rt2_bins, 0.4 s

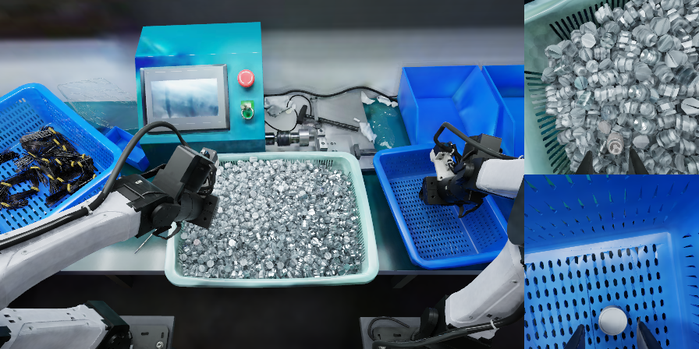R 349 -407 34, 40 1 -92, 0 -100 -1, 37. L 266 140 136, 46 -16 -87, -34 -94 -1, 26. Camera -73 -1 779, 54 2 -84, 1 -100 -2

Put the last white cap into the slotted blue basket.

0 129 128 129 128 128 128 150 128 128 128 128 128 128 184
